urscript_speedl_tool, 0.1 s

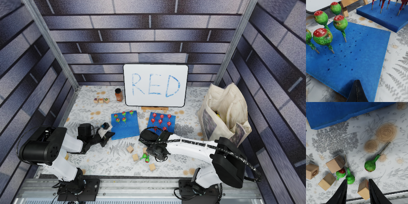R 13 796 299, -10 97 23, 88 20 -44, 35. L -255 843 435, 68 50 54, 60 5 -80, 0. Camera 873, 0 77 64, 100 0 0

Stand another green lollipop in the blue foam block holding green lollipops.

speedl(in_tool([0.012, -0.014, 0.011, -0.40, -0.42, -0.49]), a=5) # right
rq_move(160) # right
speedl(in_tool([0.000, 0.000, 0.000, 0.00, 0.00, 0.00]), a=5) # left
rq_move(255) # left
